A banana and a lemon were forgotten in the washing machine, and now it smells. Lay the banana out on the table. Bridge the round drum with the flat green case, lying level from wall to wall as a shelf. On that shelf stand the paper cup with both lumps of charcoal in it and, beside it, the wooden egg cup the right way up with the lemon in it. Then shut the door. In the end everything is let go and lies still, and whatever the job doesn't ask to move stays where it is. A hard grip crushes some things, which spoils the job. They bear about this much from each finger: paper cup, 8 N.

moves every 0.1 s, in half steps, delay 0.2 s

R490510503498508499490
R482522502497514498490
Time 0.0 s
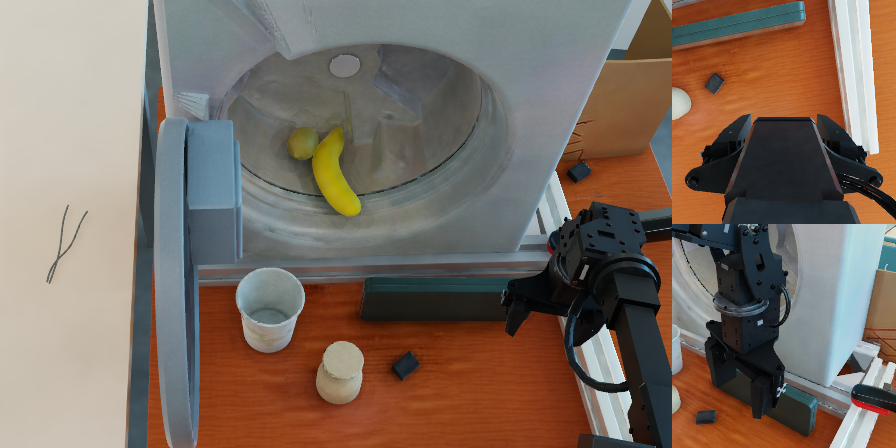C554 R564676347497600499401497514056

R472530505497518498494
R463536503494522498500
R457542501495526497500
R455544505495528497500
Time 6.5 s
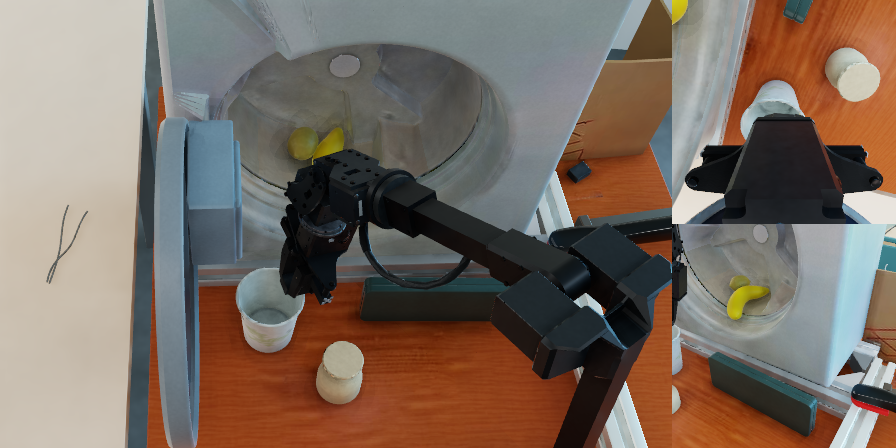C554 R503685363482598494460498592018

R490536500
R498540496498502499490
R501542491
R501538491
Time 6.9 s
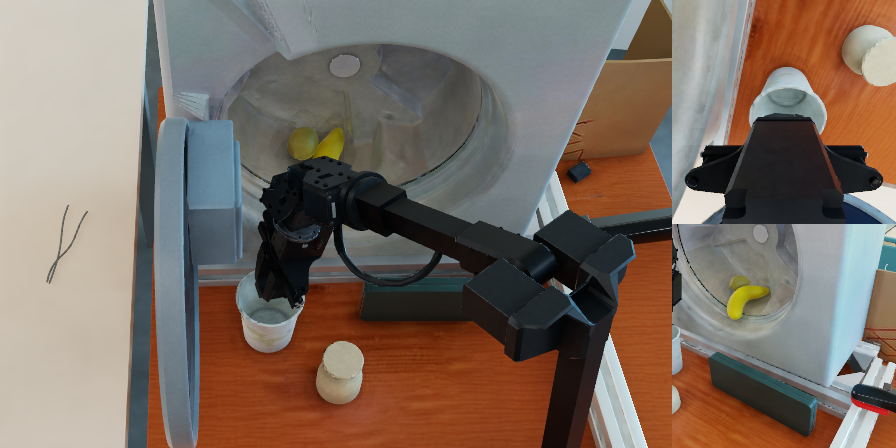C554 R498690364480598494463498593018

R501532496
R500528497
R502522494
R501520496
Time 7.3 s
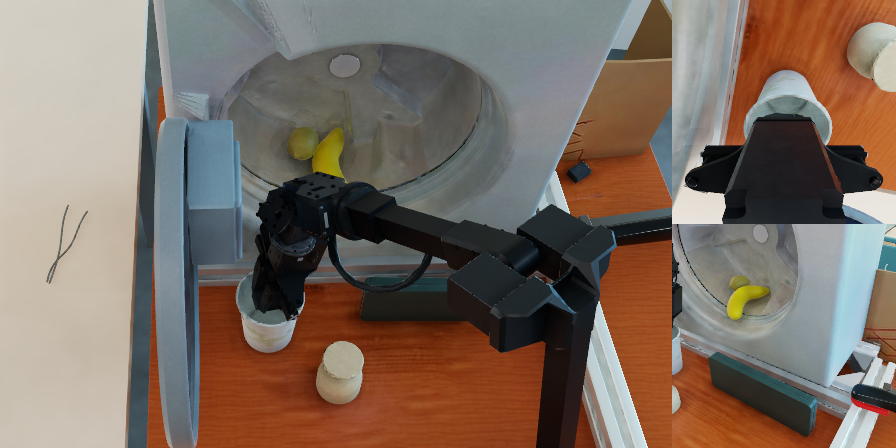C554 R497695364480598494464499593018

R501524496
R501526496
R501524496
R501518496497498498514
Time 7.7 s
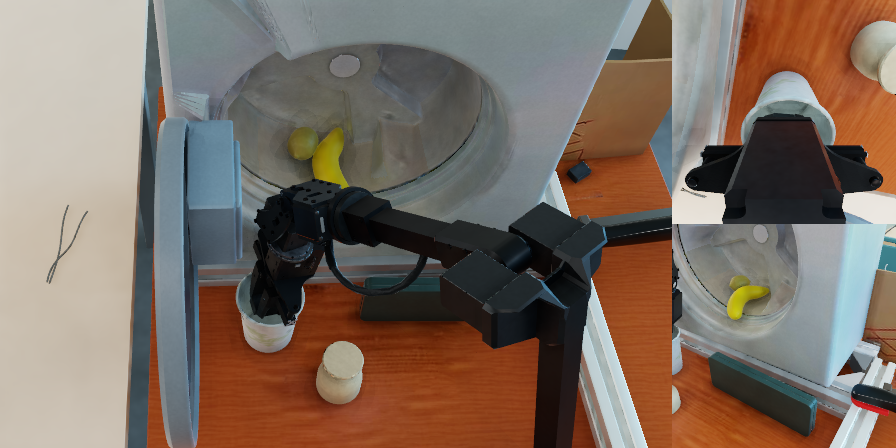C554 R497697364480598494464499593018

R502514497497500498507
R504512498
R504510498
R501508498
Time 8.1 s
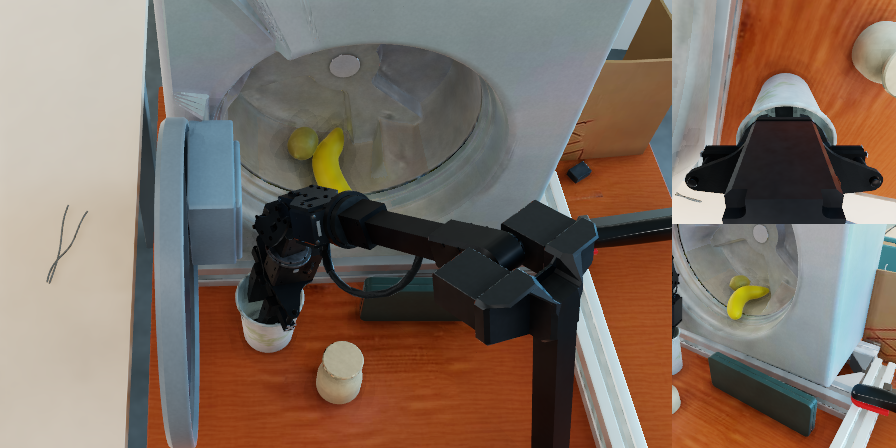C554 R497699363481598493463500593025

R502508497
R502506497
R503504500
hold
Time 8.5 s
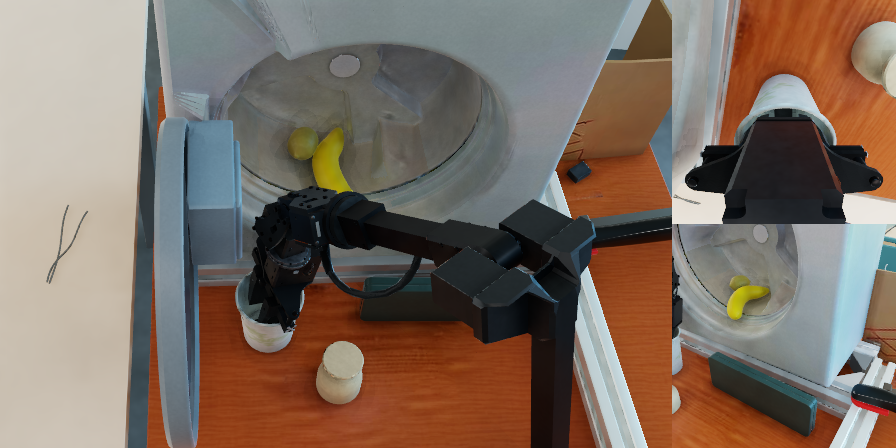C554 R497700363481598492463500593024

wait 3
R504472508503502500500
R507444517504502501500
R513432517
R514426515
R542446513506498499500
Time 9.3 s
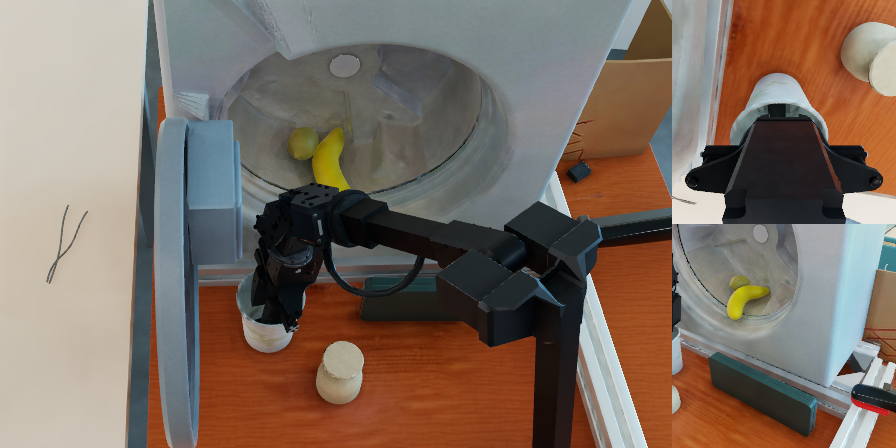C554 R498696362482598490463503593024

R565464512505494493500
R562476510505494493500
R563484508505494493500
R570482508505492493500
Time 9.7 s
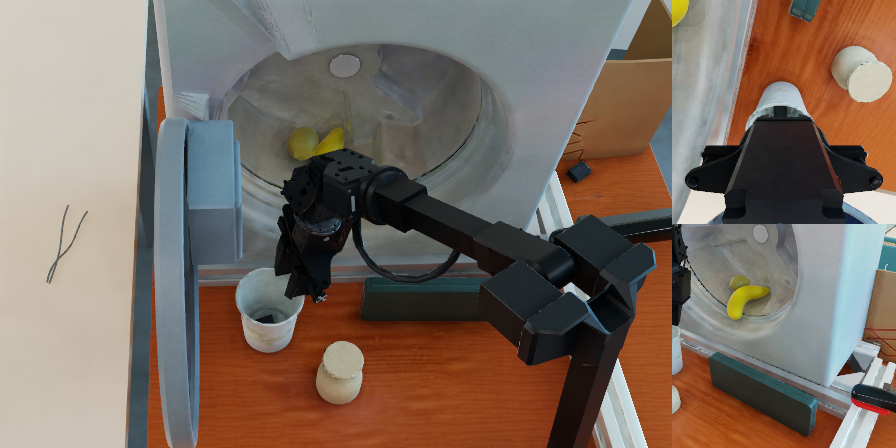C554 R505687365483598493461500592024

R579482510506492492500
R551488507503496495500
R551490504503496495515
R567490506506492492515
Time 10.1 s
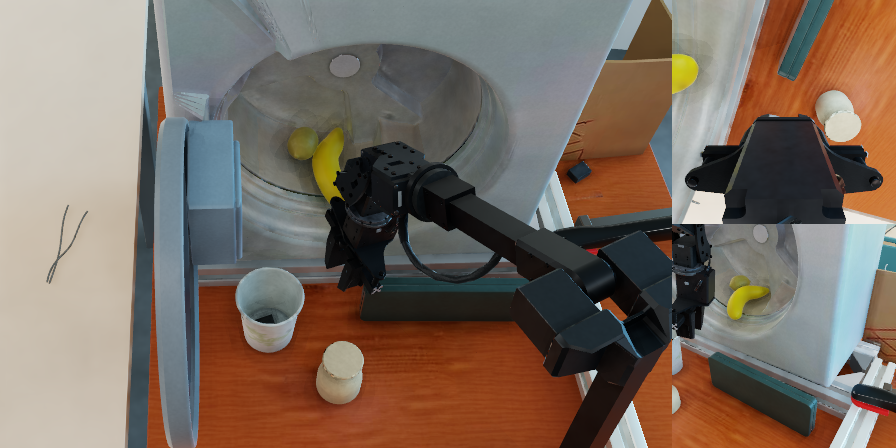C554 R518685367487599496457498590024

R580488508507494490509
R553490506503498495500
R552492503503496495500
R567492506506492492500
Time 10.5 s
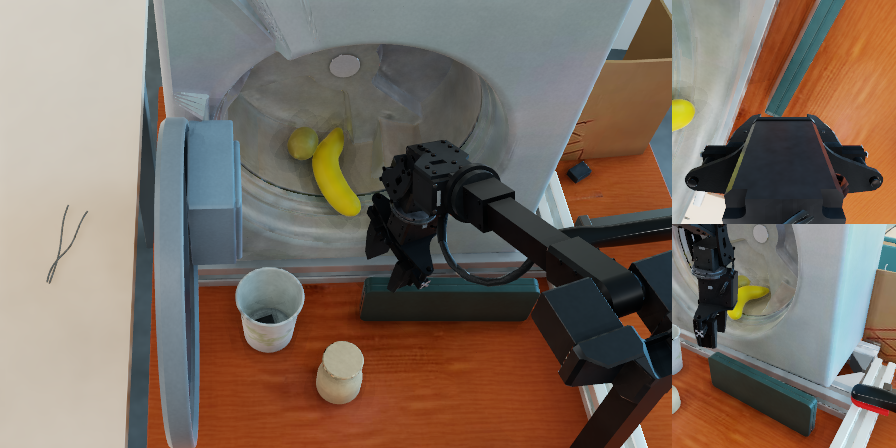C554 R529684368491600498453497588039

R581490507509494491500
R551492504506496495500
R551492504506496495500
R567492506509492491500
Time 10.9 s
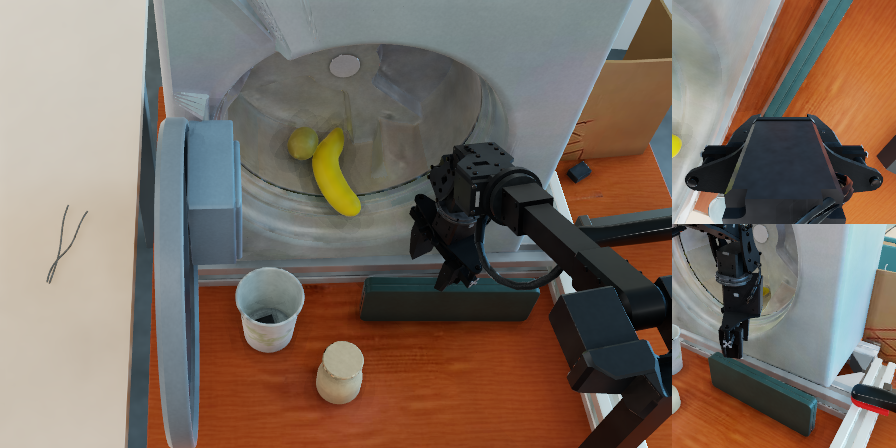C554 R541684368495600500449497586039

R581490507510494490500
R554492504505498493500
R550492506506496495500
R564492507509492491500
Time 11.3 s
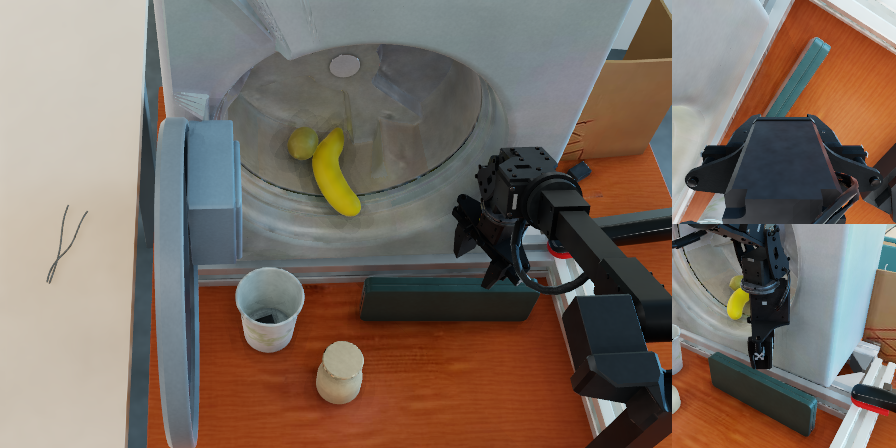C554 R553683369499600504444496583039

R581492507508494489500
R552492503506498492500
R550492509507496493500
R564490517510492490500
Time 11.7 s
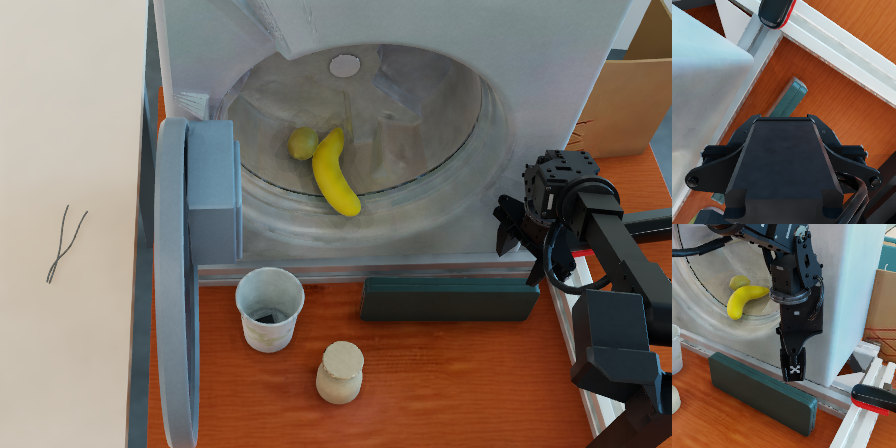C554 R564683370504600507440496580039

R578488521511494488500
R556492515506496492500
R549492528507494490500
R558496539508488489500
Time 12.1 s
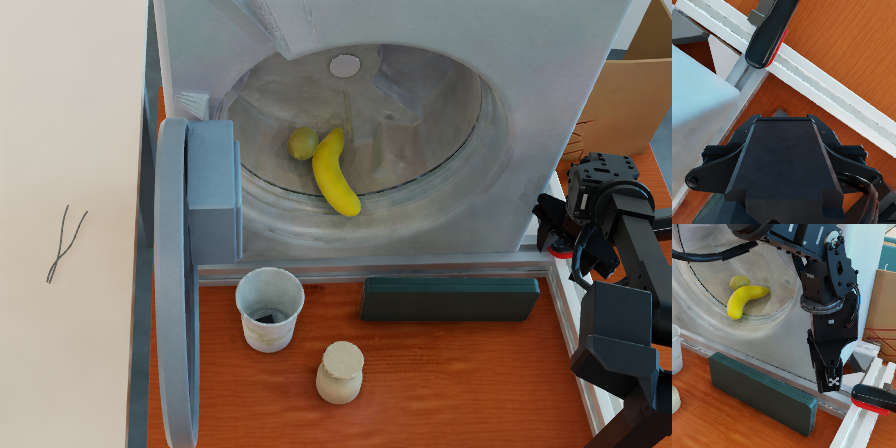C554 R575682372508599513436495577039

R568494546511490488500
R545496527506496492500
R530498537506494492500
R533500558508488489500
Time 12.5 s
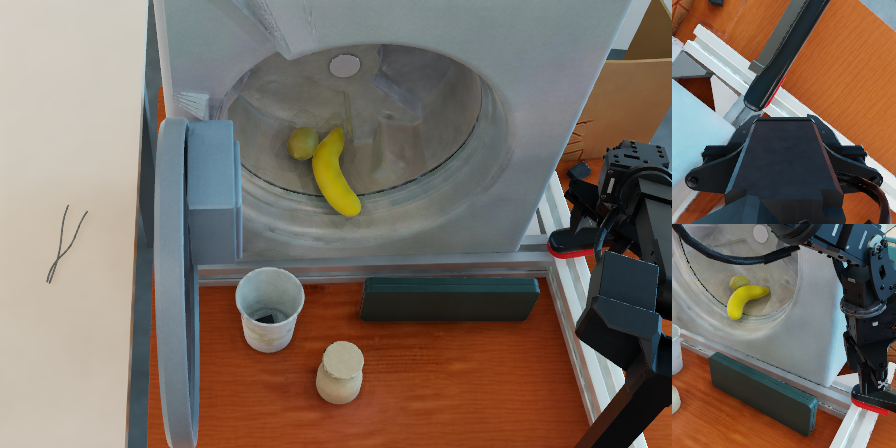C554 R585682379513597519431495572039

R536500573511486488500
R526500543506492492500
R519502546505494493500
R517506562509490491500
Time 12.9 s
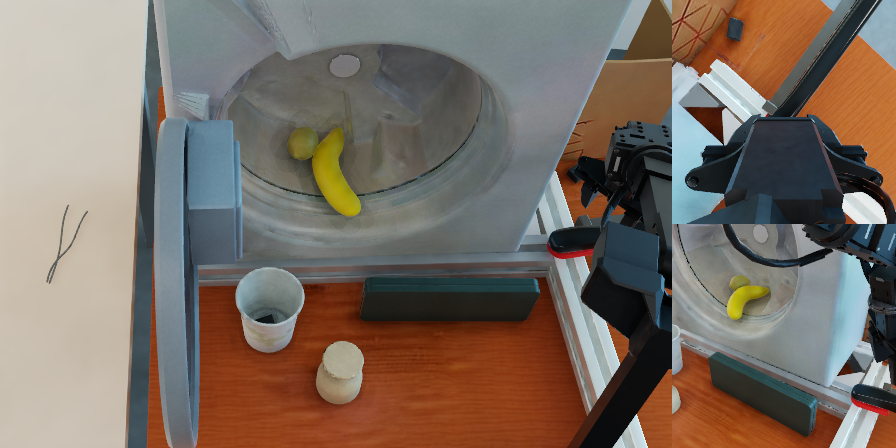C554 R590683389517595525426495567039

R517510576510486490500
R511506547505490493500
R511512547505492493500
R510522561507490490500
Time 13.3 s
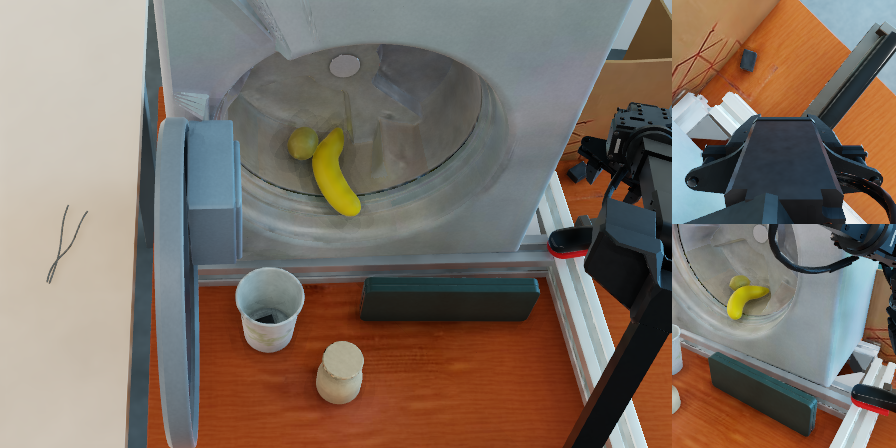C554 R594685399519593530422496563039

R510530571507488490500
R503520544503492495500
R504518535505494493500
R505524538505492493500
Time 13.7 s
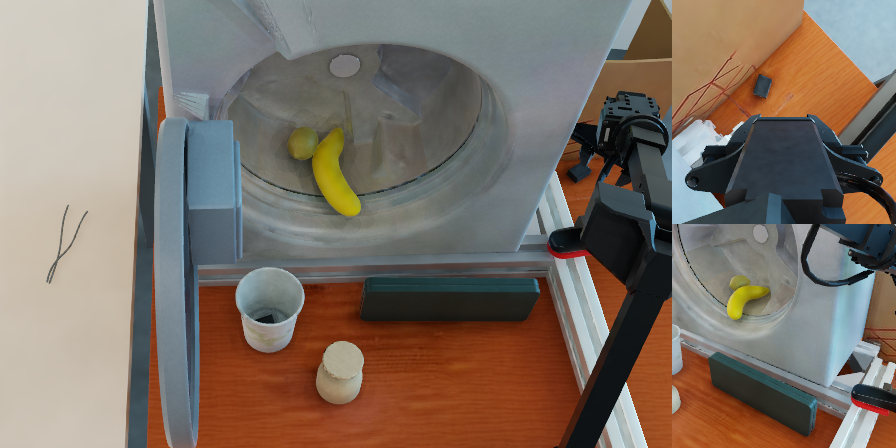C554 R595690410521591535419496559039

R502530538503492495500
R502526531503494495500
R502512521503496495500
R502508518
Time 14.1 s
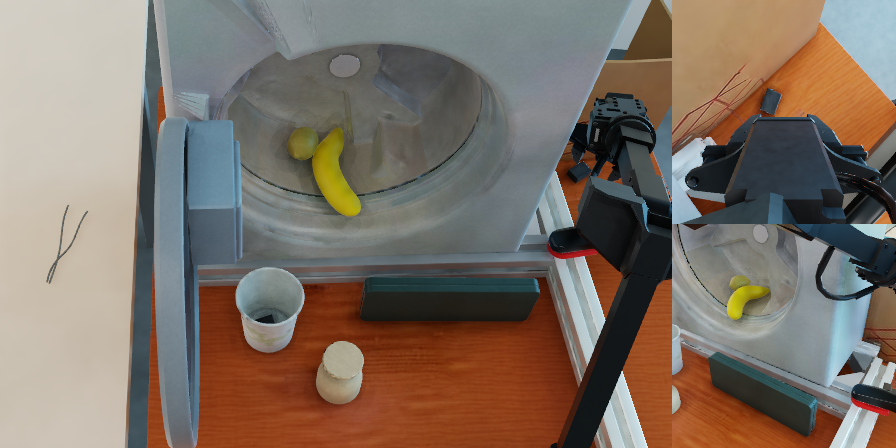C554 R596695416522590538417497556039

R502508518
R501508516
R501508513
R502506514502498497500
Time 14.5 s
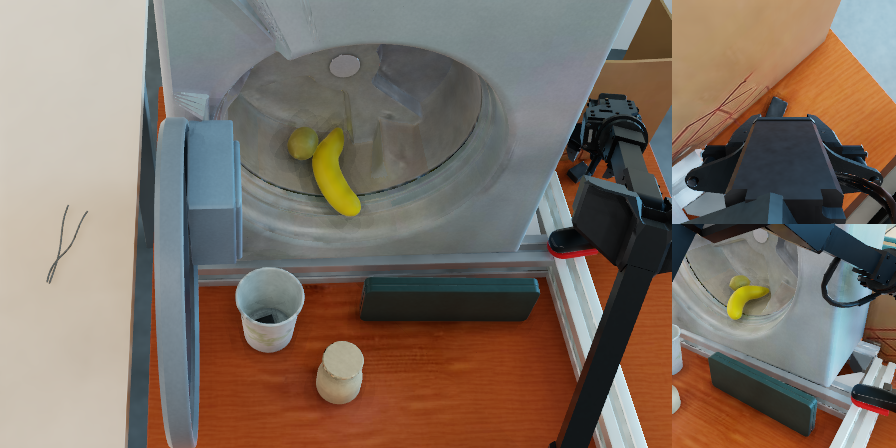C554 R596698419522589539416498554039

R502508514
R501506513
R500500510
R500498507
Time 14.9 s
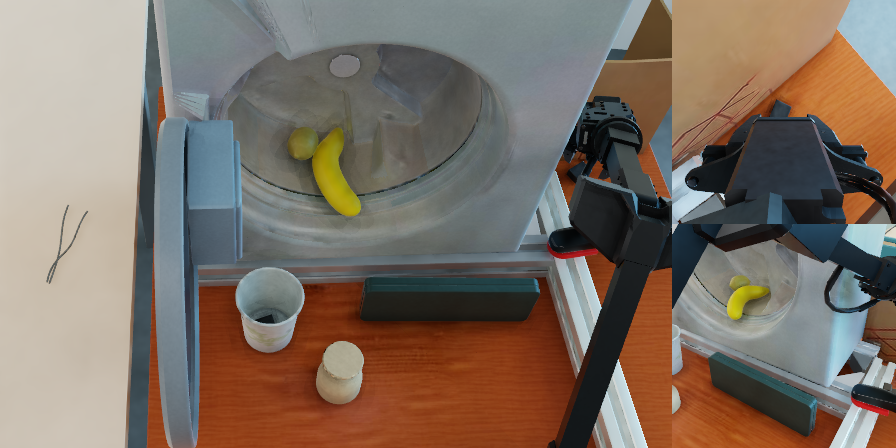C554 R596701421523589539416498554039

R504494505
R504494505
R504494505
R502494504
R503498502
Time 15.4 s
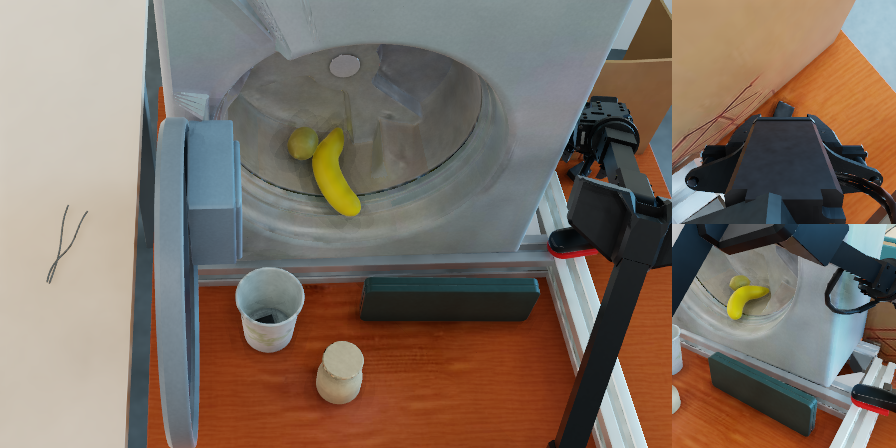C554 R596701422523589539415498553039

R502496501
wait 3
R503514507
R509528509
R509534509
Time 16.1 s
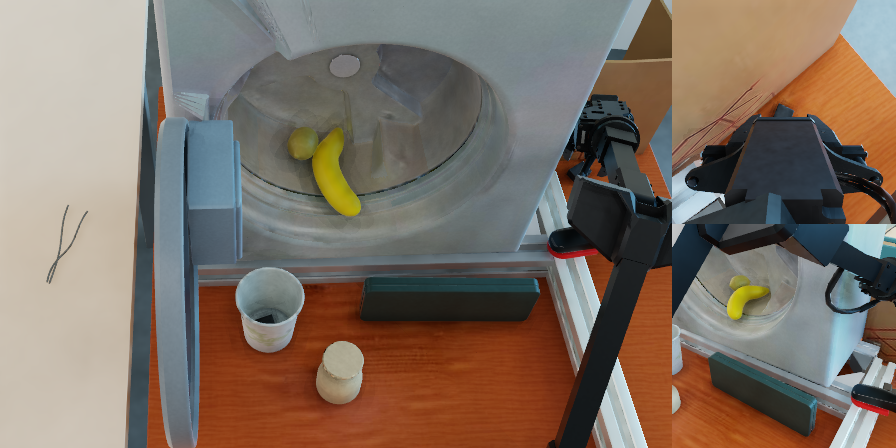C554 R596701422523589540415498553039

R509532504
R510526507501502498500
R511526505
R506518502500500500470
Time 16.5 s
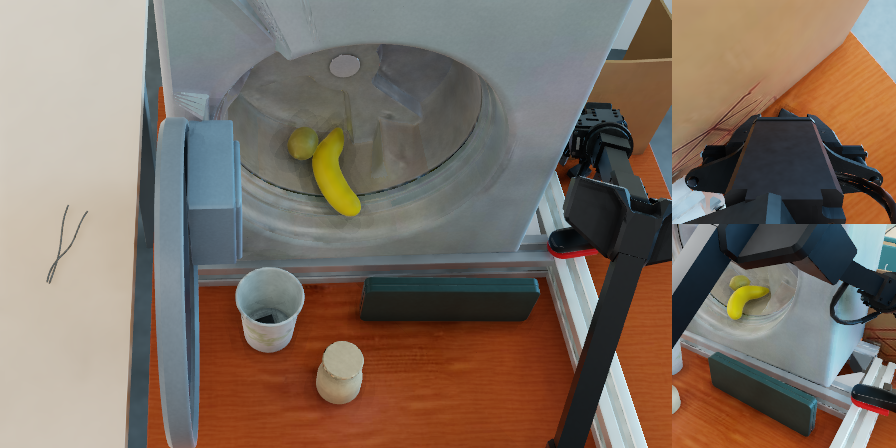C554 R597706424523588540415498553039

R504508498499500502470
R503502500500500500482
R503502500500500500492
R503500500500500500492
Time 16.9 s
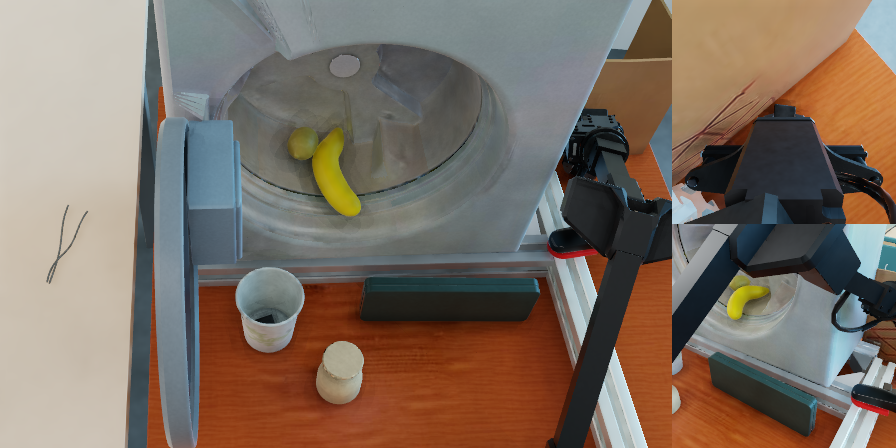C554 R597709425524588541415499553018

R501500498500500500492
R494480491499500502490
R487462483
R487450483
R486446485
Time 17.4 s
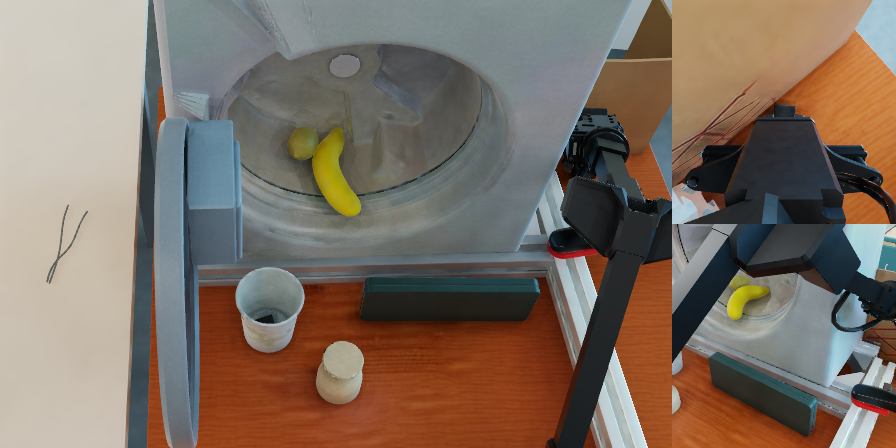C554 R597708425524588541415499553018

R490468490
R494490491
R496500492
R496500495
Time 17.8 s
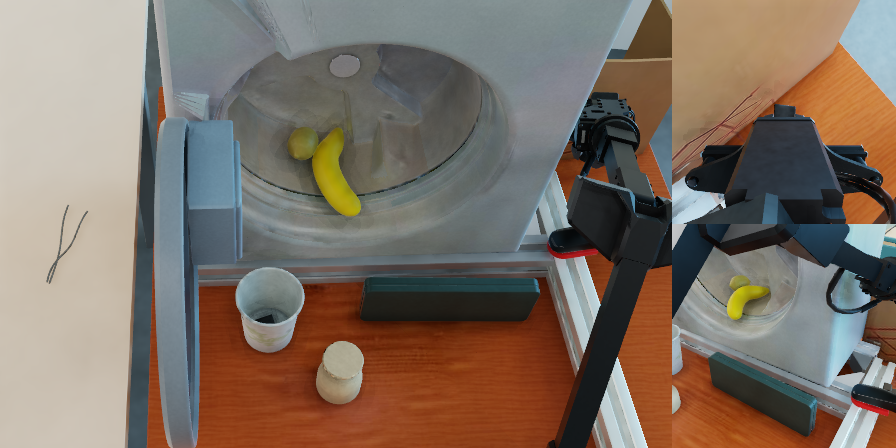C554 R597700423525587542415499553018

R496498495
R496498495
R497498498
R496498499
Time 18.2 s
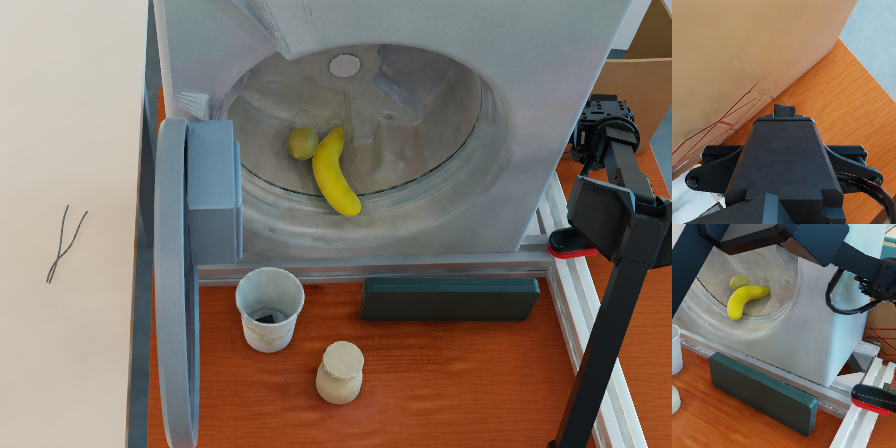C554 R597700422524588541415499553018

hold
hold
hold
hold
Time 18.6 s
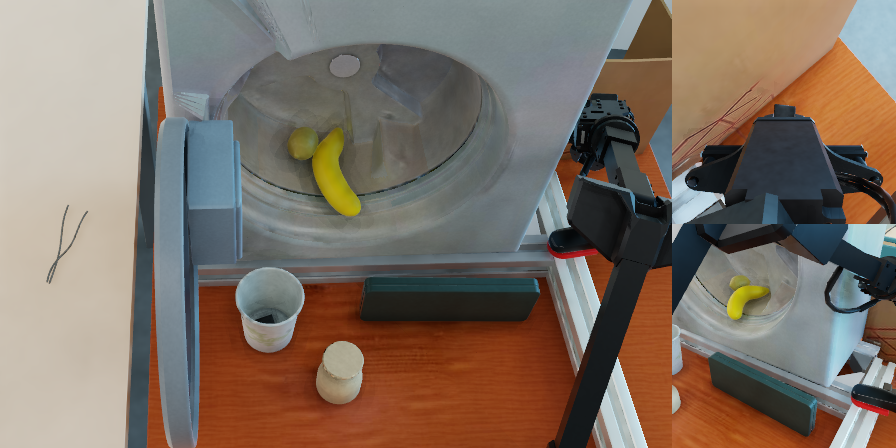C554 R596700422524588541415499553018

R507482480496492499490
R511464461494486498490
R509446440493480495490
R505438425492474494490
R503450421491476496490
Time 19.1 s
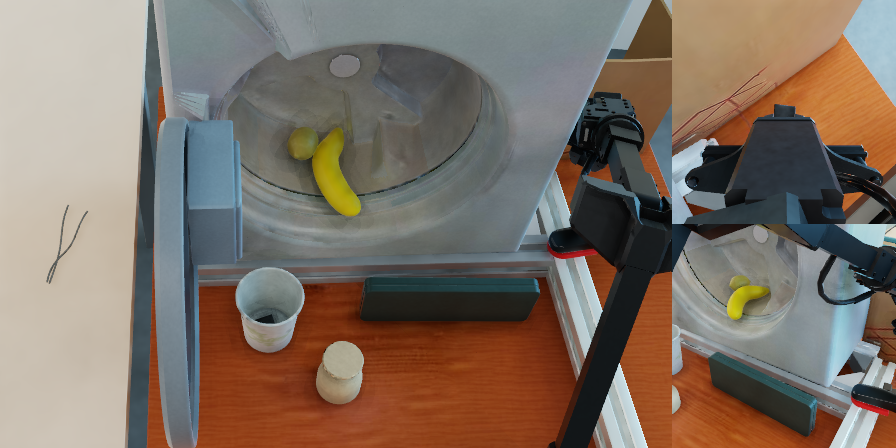C554 R594696418521589540410502544018

R497464429492478497490
R491474430490478497490
R498484454494488498490
R494486457497488498490
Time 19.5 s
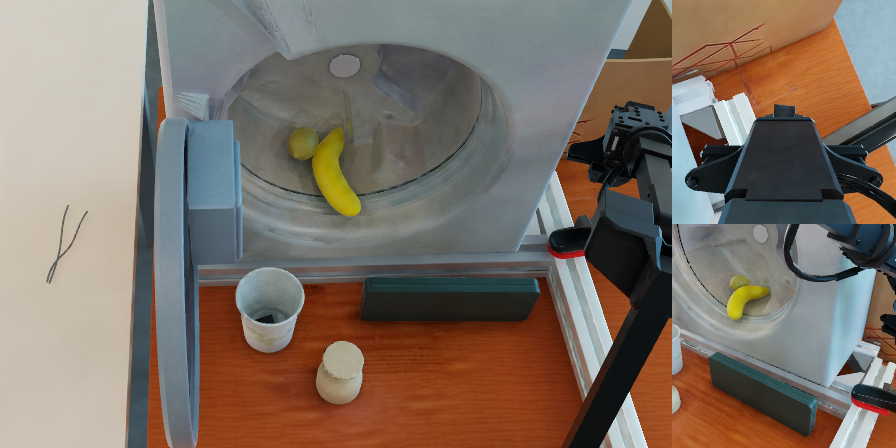C554 R594687403517591537404507526018

R485488442494480498490
R479484433492478497490
R467486440492478497490
R454492447491476499490
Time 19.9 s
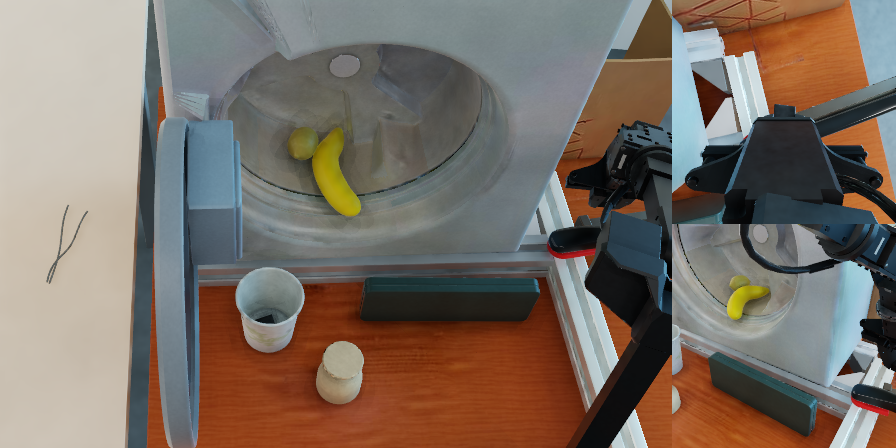C554 R590684392513593535401510512018

R451494455493476500490
R443494466494474501490
R435496471494472501490
R437498475494472501490
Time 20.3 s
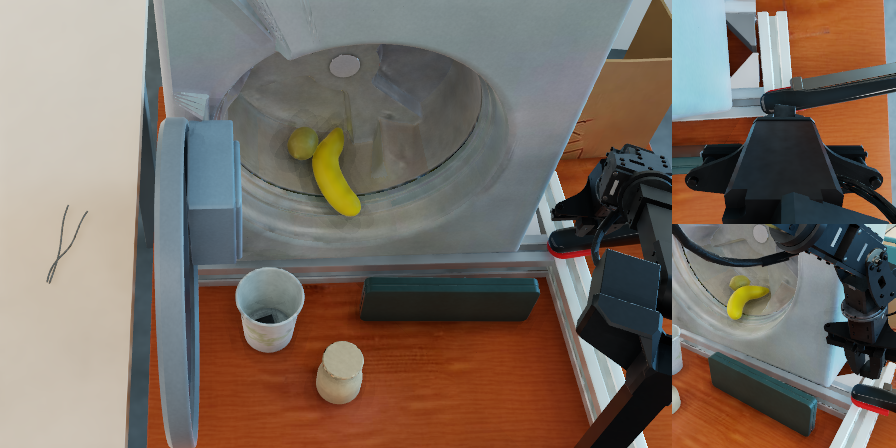C554 R583682382509595531401511496018

R434498480494474501490
R431498483494474501490
R427498485494472501490
R429500486494474501490
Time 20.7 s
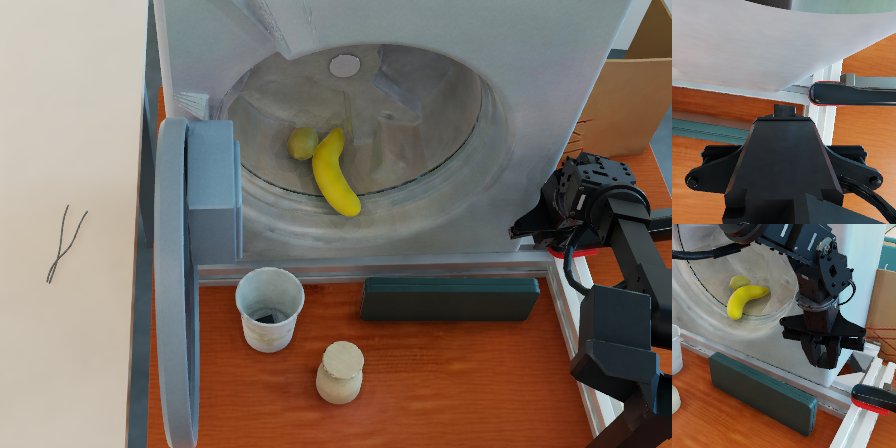C554 R569682377503596528403510476018

R429500486494476501490
R426500486496476502490
R454500492497486500490
R456500493497486500490
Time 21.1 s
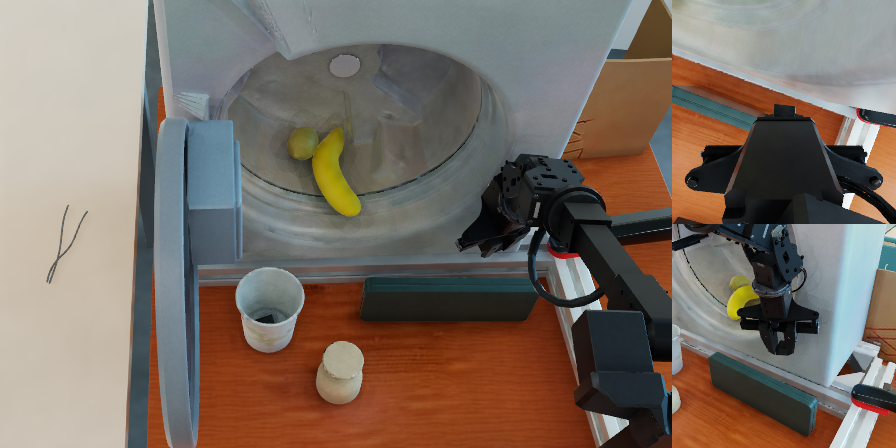C554 R554681375497597524410508457018

R441500493497480500490
R427500492496474502490
R451500497499484502490
R452500495499484502490
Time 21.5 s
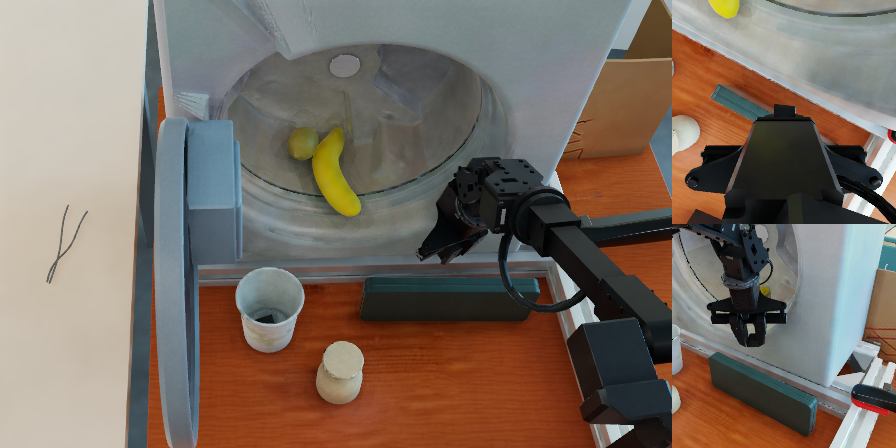C554 R543682372493597521416506445018

R440504491497480500490
R425504488494476501490
R449504493494484501490
R449506493497484500490
